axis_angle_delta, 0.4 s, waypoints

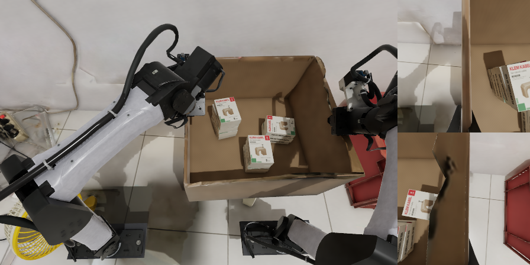R 277 -375 413, 55 -4 -83, 1 -100 5, 5. L 333 24 414, 57 -2 -82, 0 -100 3, 5. Camera -20 2 882, 49 -2 -87, -2 -100 1

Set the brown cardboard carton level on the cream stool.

right position: 0.8 -0.4 -3.0; rotation: 0.96 0.22 0.16 4.4; gripper: 0.0
left position: 0.9 -0.4 -2.6; rotation: 0.99 -0.14 0.08 3.1; gripper: 0.0
